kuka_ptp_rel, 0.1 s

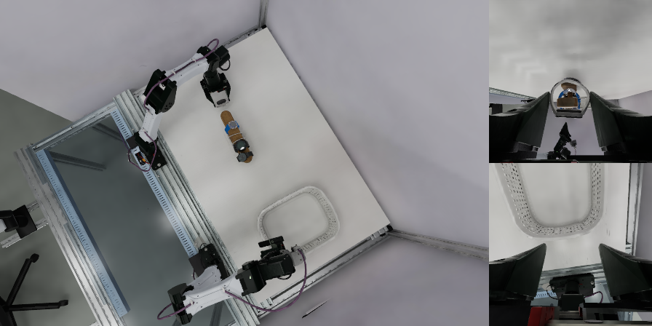R joints -10 66 67 -58 0 0, 257 -348 211, 55 -9 -83, -16 -99 0, 85. L joints 16 129 102 -73 21 -64, 392 326 68, -3 -39 -92, 99 -14 3, 64. Camera 246 -106 1397, 7 10 -99, 86 -51 1

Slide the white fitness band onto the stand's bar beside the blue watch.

L: PTP_REL {A1 0.06, A2 0.04, A3 0.09, A4 -0.07, A5 -0.01, A6 0.09}
L: GRIP(49.8)
